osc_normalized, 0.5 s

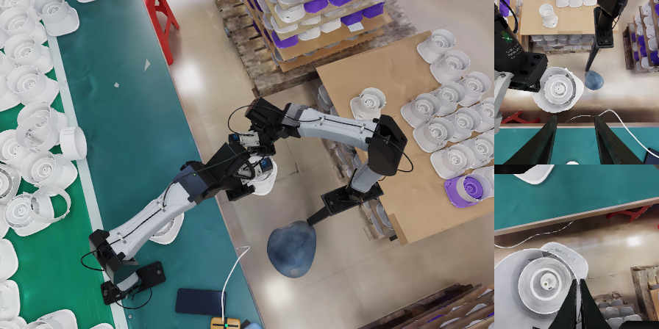R 245 -105 421, 6 47 -88, 98 -17 -3, 7. L 131 -52 514, 1 -52 -85, -100 3 -3, 53. Camera -83 36 1374, 29 -11 -95, -37 -93 0

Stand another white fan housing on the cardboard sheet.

[0.037, -0.345, -0.093, 0.003, 0.005, -0.238, 1.00, 0.003, 0.001, 0.001, 0.000, -0.001, 0.002, -0.17]
